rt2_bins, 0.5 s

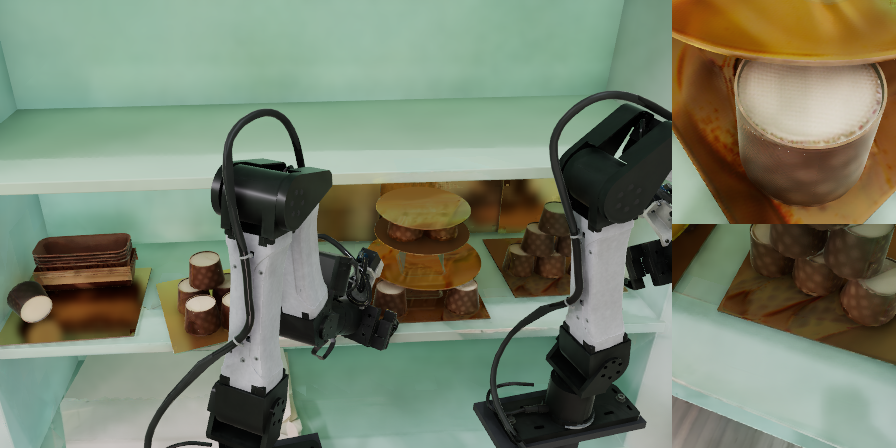R 142 -411 141, 77 14 -62, 17 -98 -1, 91. L 280 -19 15, 57 -64 -51, -74 -67 0, 91. Camera -571 253 680, 85 -21 -48, -24 -97 0

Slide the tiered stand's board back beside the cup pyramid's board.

0 128 128 128 128 128 128 0 128 129 126 128 128 128 1
